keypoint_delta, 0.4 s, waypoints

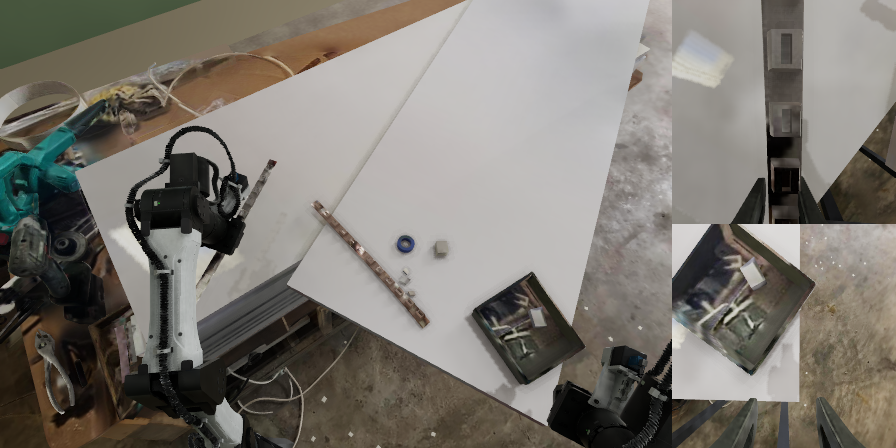R 370 644 59, 24 85 47, 88 1 -47, 42. L -216 675 363, 9 94 32, 92 5 -38, 21. Camera 970, 0 86 50, 100 0 0

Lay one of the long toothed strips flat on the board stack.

R500500500503500498495500502 L446523530491496506530500490
